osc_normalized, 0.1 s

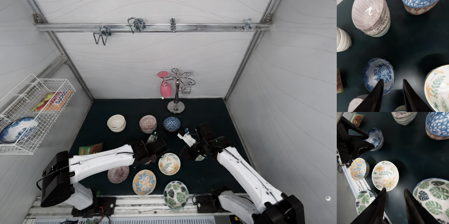R 214 -144 139, 19 57 -80, 68 -66 -31, 40. L 241 44 107, 53 7 -84, -28 -93 -25, 40. Camera -62 -61 798, 64 -1 -76, -1 -100 0

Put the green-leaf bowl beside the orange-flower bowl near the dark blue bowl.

[-0.112, 0.007, -0.021, 0.006, 0.004, 0.056, 0.13, -0.002, 0.001, 0.003, 0.000, 0.000, 0.000, 0.13]
